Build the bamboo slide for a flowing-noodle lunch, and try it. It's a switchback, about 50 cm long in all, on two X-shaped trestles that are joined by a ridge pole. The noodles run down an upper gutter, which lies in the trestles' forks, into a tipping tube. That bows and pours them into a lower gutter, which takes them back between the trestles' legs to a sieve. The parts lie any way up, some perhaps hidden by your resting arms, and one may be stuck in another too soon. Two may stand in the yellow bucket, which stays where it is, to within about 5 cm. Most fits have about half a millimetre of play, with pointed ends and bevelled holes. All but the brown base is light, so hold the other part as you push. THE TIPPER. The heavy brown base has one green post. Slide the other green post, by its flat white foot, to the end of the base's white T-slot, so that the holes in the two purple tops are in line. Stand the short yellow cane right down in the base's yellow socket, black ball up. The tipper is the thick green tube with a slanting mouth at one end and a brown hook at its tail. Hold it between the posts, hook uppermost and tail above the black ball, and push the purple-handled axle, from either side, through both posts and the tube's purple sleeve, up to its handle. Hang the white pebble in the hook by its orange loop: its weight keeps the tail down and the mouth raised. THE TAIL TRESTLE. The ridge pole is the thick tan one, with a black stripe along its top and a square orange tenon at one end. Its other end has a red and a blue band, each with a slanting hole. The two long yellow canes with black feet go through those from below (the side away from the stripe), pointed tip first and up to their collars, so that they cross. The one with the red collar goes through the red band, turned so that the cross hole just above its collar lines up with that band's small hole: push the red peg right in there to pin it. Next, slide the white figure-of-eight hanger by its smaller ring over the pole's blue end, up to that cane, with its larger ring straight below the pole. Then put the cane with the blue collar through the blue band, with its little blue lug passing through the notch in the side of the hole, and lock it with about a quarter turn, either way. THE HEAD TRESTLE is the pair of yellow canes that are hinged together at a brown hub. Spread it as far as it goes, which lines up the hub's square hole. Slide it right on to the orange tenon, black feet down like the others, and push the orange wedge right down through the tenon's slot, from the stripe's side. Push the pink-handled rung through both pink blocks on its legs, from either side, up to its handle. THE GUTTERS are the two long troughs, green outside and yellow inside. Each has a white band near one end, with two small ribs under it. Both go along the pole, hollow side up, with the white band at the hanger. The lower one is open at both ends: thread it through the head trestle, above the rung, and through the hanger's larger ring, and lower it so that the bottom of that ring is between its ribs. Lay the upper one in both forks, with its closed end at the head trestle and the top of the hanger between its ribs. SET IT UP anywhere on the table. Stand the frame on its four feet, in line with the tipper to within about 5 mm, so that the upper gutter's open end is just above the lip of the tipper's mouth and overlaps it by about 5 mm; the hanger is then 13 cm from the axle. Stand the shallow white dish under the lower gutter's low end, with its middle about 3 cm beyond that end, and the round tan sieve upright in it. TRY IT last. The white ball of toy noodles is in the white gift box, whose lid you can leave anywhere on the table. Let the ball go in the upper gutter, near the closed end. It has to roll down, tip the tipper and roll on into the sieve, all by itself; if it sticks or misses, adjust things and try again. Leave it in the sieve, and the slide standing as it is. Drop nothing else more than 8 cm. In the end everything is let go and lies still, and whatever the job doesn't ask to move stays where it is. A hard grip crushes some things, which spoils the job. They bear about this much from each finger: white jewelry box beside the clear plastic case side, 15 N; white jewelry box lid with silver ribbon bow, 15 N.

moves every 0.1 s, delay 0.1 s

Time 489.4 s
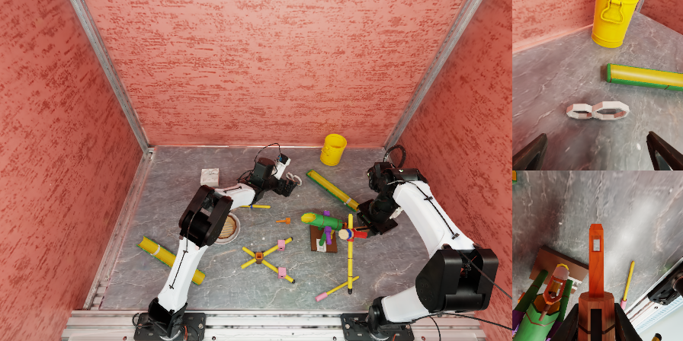C551 R586686337492599491540495408028 L533708411565549557571486431093

R496508487496524511490
R494503491498517509490
R494502492499516509490
R493501493499515509490
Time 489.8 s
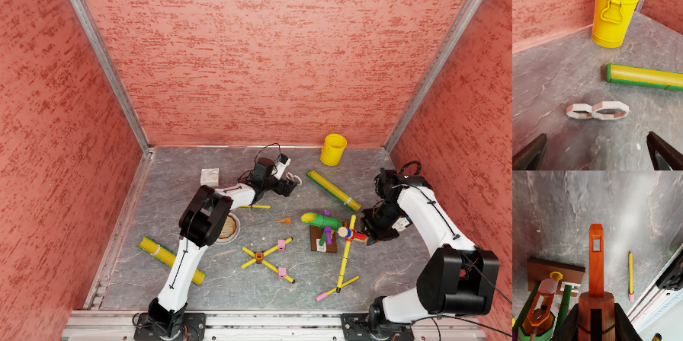C551 R587690334485598488523491403028 L533708411565549557571486431093

R494502491498516509490
R494500494499512507490
R493499494500511507490
R493499494500511507490
